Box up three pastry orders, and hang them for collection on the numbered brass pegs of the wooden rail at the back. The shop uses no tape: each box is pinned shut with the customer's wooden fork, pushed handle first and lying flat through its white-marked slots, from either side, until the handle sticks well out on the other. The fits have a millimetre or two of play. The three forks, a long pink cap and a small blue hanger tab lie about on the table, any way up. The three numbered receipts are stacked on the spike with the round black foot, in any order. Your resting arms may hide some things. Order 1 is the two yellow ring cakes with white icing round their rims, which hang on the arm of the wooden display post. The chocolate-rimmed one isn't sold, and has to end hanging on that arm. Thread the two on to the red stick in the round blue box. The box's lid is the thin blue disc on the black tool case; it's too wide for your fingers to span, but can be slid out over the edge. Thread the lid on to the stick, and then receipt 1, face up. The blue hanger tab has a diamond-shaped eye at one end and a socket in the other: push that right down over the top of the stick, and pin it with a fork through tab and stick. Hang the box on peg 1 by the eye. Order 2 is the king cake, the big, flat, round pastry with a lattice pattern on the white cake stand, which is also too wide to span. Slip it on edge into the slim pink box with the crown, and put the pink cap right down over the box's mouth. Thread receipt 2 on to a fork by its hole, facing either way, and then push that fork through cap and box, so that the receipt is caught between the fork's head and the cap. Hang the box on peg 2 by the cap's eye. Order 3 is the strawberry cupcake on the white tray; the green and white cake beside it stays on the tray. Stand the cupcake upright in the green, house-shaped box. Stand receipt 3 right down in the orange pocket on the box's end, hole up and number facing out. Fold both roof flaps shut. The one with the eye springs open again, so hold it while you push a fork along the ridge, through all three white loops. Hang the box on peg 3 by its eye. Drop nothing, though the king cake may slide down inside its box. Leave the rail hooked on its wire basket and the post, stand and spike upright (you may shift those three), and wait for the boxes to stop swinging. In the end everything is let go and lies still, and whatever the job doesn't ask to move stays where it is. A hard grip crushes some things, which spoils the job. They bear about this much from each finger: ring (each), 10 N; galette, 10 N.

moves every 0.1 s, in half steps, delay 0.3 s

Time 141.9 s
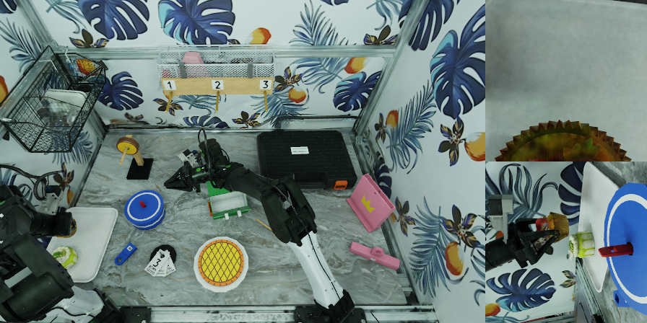C551 R435683373404524483524597502012 L358695342497594533599500510053

R553466545508512507500 L582486501493478498500
R547484540505510503500 L578488502494478499500
R543500538502510503500 L570482508497478500500
R543516538500510500500 L567476511501476502500
